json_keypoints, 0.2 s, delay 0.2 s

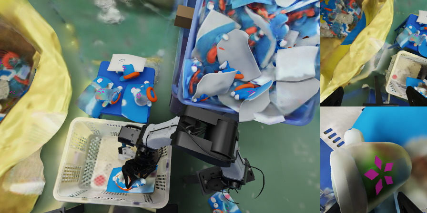R 63 -7 526, -64 38 -66, 18 -77 -62, 72. L 274 380 877, 44 0 -90, 3 -100 1, 95. Camera 53 -8 1300, 34 -19 -92, -24 -96 11
{"right": {"points": [140.3, -52.6, 606.0, 54.8, 28.4, 554.7, 71.5, -42.0, 498.1]}, "left": {"points": [220.6, 379.9, 984.3, 275.5, 323.1, 877.3, 272.5, 437.7, 876.3]}}

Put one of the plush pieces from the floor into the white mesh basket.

{"right": {"points": [147.0, -48.9, 563.3, 66.3, 19.5, 500.7, 76.7, -19.8, 466.8]}, "left": {"points": [220.7, 379.9, 984.3, 275.6, 323.1, 877.4, 272.6, 437.7, 876.4]}}
